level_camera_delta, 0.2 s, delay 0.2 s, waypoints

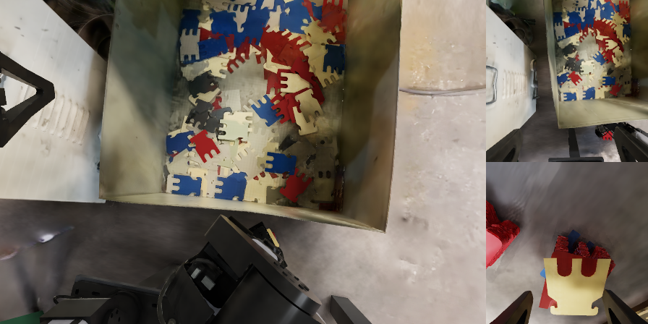R -8 751 -93, 3 100 -1, -50 2 87, 72. L -240 212 110, 10 89 44, 99 -3 -16, 92. Camera 803, -8 98 17, 100 8 0

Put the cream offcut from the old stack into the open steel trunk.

R494502504501499502499 L500500500
